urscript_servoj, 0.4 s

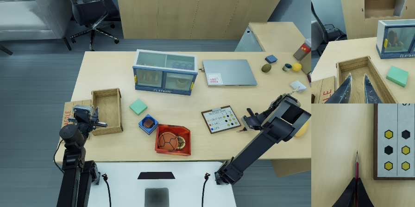R joints -44 120 85 -75 -14 -151, 246 -485 16, -12 40 -91, 97 26 -1, 5. L joints 9 21 15 -1 18 4, 268 294 191, 97 -16 -17, -16 -99 0, 19. Camera -113 30 866, 52 -2 -85, 0 -100 2
servoj([-0.7702, 2.0878, 1.4835, -1.3152, -0.2390, -2.6346]) # right
rq_move(241) # right
servoj([0.1529, 0.3679, 0.2543, -0.0230, 0.3056, 0.0650]) # left
rq_move(201) # left

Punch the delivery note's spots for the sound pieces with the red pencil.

servoj([-0.7692, 2.0931, 1.4711, -1.3092, -0.2494, -2.6292]) # right
rq_move(183) # right
rq_move(199) # left
